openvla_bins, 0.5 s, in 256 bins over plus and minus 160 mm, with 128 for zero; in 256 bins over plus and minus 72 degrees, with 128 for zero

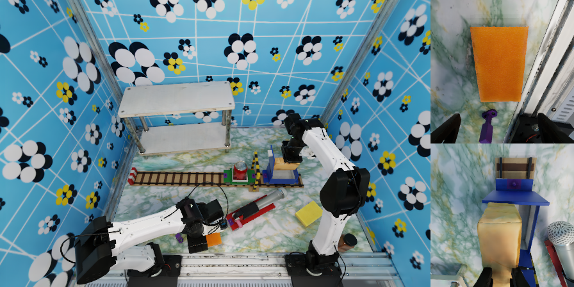R 321 79 882, 1 56 83, -2 83 -56, 20. L -69 361 760, 1 63 78, 21 76 -62, 88. Camera 894, -1 -64 -77

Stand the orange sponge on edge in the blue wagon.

128 141 154 122 128 128 36 128 128 128 128 128 128 240
